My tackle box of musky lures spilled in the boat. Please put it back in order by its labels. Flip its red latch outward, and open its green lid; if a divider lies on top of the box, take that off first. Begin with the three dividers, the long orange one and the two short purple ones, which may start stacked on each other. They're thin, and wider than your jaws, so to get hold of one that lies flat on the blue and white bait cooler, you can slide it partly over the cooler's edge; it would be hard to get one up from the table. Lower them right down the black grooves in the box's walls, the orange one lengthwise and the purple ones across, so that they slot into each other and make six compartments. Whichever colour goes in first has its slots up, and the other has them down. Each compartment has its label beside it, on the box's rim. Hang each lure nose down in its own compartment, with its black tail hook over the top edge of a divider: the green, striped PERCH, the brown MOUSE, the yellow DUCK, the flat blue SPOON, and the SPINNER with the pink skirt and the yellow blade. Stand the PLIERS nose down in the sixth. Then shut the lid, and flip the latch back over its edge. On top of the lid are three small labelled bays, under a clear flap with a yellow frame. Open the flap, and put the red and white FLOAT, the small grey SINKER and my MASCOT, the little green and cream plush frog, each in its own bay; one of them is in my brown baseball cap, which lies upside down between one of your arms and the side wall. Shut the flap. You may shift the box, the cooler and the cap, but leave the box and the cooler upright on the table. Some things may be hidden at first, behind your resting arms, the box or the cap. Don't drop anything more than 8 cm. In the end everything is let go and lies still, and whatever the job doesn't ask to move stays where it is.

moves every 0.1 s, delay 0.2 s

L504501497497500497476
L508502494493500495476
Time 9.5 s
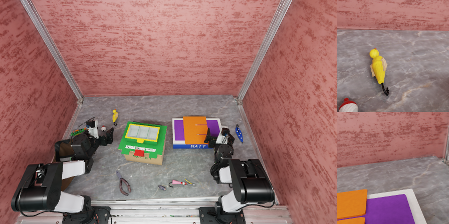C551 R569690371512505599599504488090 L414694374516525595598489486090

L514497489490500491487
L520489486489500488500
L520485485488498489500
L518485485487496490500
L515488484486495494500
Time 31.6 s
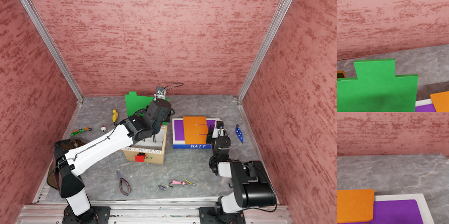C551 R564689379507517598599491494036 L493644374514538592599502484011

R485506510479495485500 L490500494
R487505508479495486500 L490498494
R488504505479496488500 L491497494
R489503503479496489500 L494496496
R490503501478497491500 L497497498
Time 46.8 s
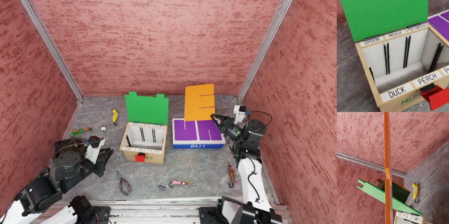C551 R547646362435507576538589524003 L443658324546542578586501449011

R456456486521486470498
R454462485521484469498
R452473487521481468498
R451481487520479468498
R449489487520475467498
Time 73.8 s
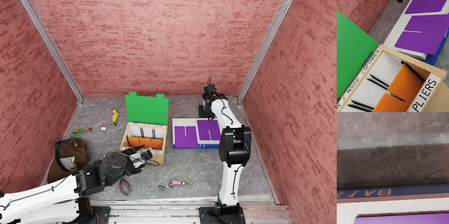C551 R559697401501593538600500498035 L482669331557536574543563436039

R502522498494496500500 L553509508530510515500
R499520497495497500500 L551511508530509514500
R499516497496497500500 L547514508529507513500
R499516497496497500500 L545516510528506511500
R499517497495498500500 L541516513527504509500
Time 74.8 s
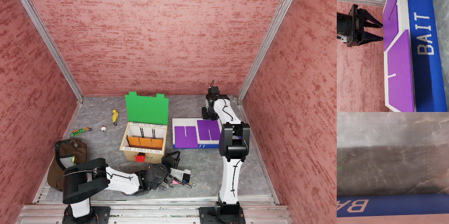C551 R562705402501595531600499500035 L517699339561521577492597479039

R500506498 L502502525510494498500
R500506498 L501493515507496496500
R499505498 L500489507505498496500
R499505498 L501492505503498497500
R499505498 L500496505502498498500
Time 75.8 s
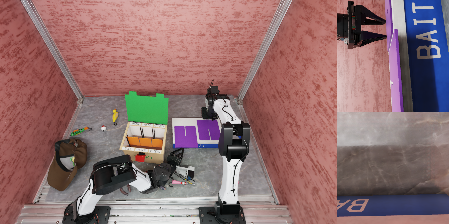C551 R562706402500595531600499502035 L520703346556511582493599492039

R500504498
R499504498
R499504498
R499504499
R500504497
R500503495
R500503489
R499503484
R499503479 L502502502
R500503474 L503502504
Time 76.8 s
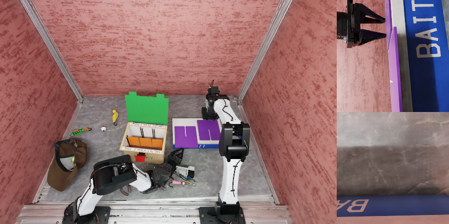C551 R562706402500595533600499502035 L519703347556511582493599492039

R500503468496500501500 L506503508
R501503465495501500500 L508504511
R501503463494501500500 L510505513
R501503464494501500500 L510506512
R502503465493501500500 L510507511499502503500
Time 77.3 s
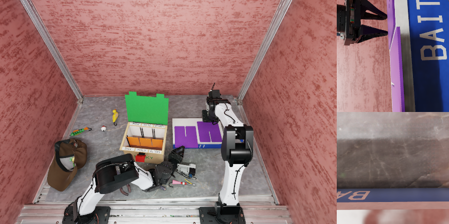C551 R562705397499593536600500503035 L521703351555509583495600492039

R502503466493502499500 L511507511499502503500
R502502471493502499500 L510507509499502503500
R502502474494502499500 L508508507499502503500
R503492478496502499500 L505508502499502503500
R503483480498502499500 L503507499499502503500
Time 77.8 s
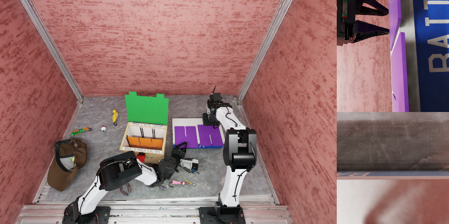C551 R562705392499593536600500503035 L525704356554509584495600492039

R503470482502502499500 L502505498499502502500
R503457485506502499500 L502504498499502502500
R503451490510502499500 L502504498499502502500
R503447498513502499500 L502504498499502502500
R503455501512502499500 L501503498
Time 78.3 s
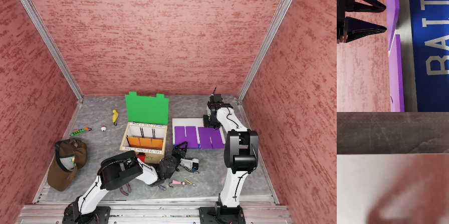C551 R562703387499594533600500503035 L525705357554510583494600492039

R503465501510502499500 L501502499
R502471502508502499500
R502472502508502499500
R502471503509502499500
R503471503509502499500
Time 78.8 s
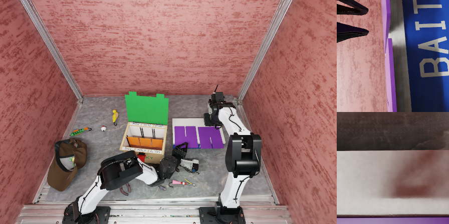C551 R562699387498593536600500503035 L526706356556511582492599491039

R503473503509502499500
R503479503507502499500
R502489503504501499500
R502498504
R502502503
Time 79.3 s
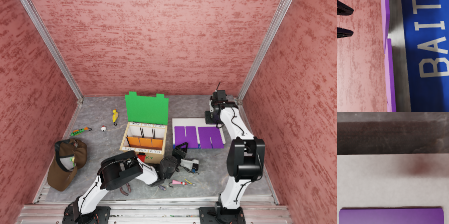C551 R562691387498591542600501502035 L526706356556512582492599491039

R502502503
R501502503
R501502502
R500502501
R500502501
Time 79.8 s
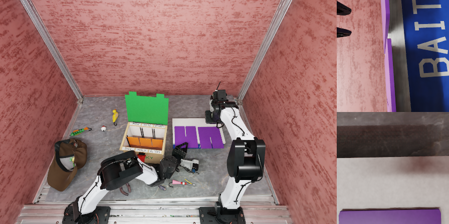C551 R562691387499590543600500502035 L525706356556512582492599491039

R500502501
R500502501
R500502501
hold
hold
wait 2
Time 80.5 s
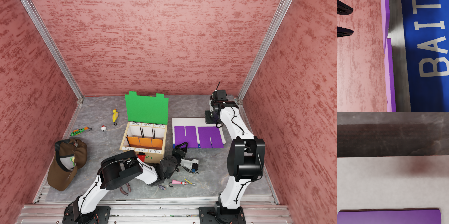C551 R562692387500591542600500502035 L525706356556512582492599491039

hold
hold
hold
L500499500500500500460
L500499500500500500460
L500500500500500500483
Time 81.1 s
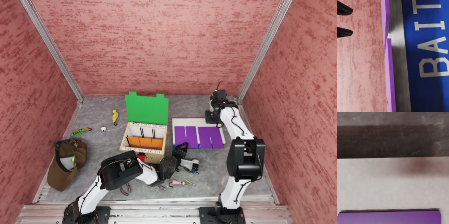C551 R562691387500590543600500502035 L525706356556512582492599491017

L498513498497500505500
L498510498498500503500
L498510499498500503500
L498504499499500502497
L498498499499500501497
L499486499500500499497
L499474499501500496497
L499461499503500494497
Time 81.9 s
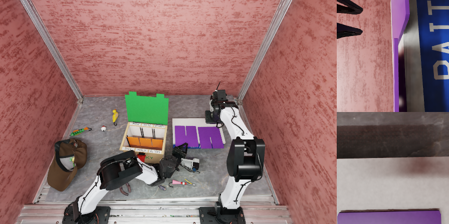C551 R562691387500590543600500502035 L526703357556508583495600493003

L500449500504500490497
L502426503505500483497
L503408505506500478497
L501392507506499473497
L500383507507499470497
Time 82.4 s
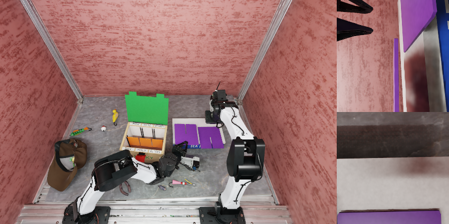C551 R562691387500590543600500502035 L525693357556507583497600493003

L495382506506500470497
L490385505505500471497
L484389503504500472497
R499500501 L480390502503501473497
R487494500504496502500 L475392500502502474497
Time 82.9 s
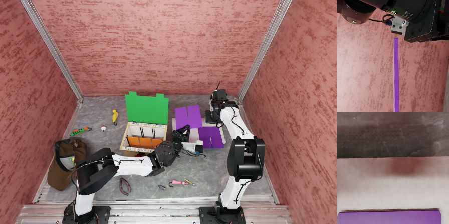C551 R562691387500590543600500502035 L524659360553488584524597498003

R474489500507493503500 L471393499502502474497
R452480493511486505500 L465396498501502475497
R433471485515479506500 L462399496500503476497
R424462477518475508500 L457404495498503478497
R424458475520474509500 L453406494497504479497
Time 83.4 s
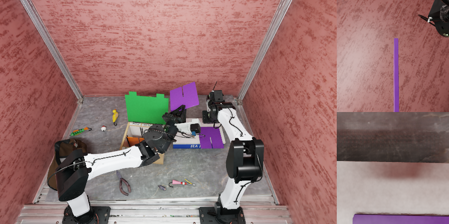C551 R552689386493588548599501512035 L514626362548476585547588498003

R428461470519474510500 L448413493495504480497
R429466466518474510500 L445420492493504481497
R432468460518473510500 L445435492490504484497
R435467456518473511500 L447446491488504486497
R439465450519472512500 L451463491486504488497
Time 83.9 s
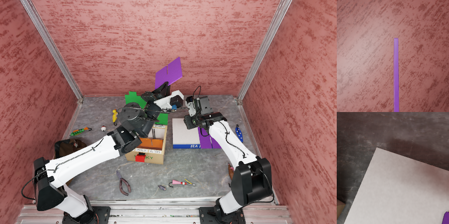C551 R522676374466574559589505545035 L495598363542474587564577492003

R442465447519472512500 L455474491484504489497
R446466441519472513500 L458487491481503491497
R450468438518471513500 L460493491480502491497
R462474445515476512500 L461502490478501491497
R472479454513480510500 L462508488477500491497
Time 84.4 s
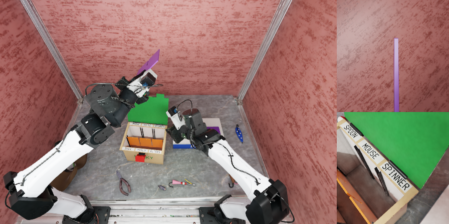C551 R500665353437555554567504574035 L477591364540490591570568477003

R484487473509488507500 L463515487475498491497
R492493486506493504500 L464519486474497491497
R496497494503496503500 L465525485473495491497
R498499495502497502500 L466531484471493491497
R498500495502497502500 L469538482469491490497
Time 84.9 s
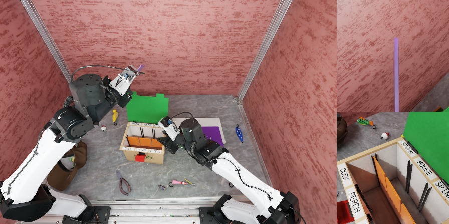C551 R493659343425545549555501583035 L463601363534520592575554461003

R499501495502497501500 L471542482468488490498
R499500496 L474551482465484490498
R499497497 L476557483462481491498
R499497498 L483562484461476490497
L490564485462471489497
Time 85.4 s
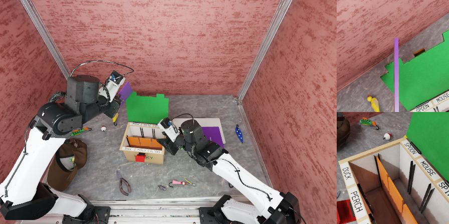C551 R492660342424544548553500585035 L451620357523556580585529455003

L512561493470470488498
L531556501478469488498
L540539505490476489498
L539527506497481491498
L522509506503487493498
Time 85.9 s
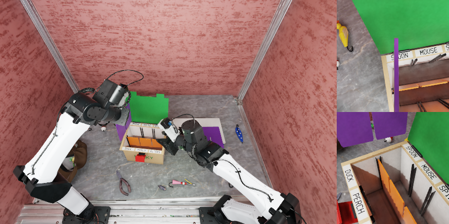C551 R492659342423543548553500585035 L457646355507584554597507477003

L512495508506491494498
L505491508507494495497
L504491507506496497498
L504492506506497498498
L504491506505498498498
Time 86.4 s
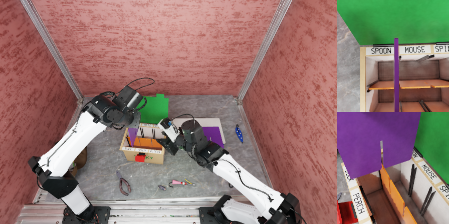C551 R492659342423543548553500585035 L462650355505585552599502487003

L503492505505499498498
L503494503503499498498
L502495502
L501496500
L500497500
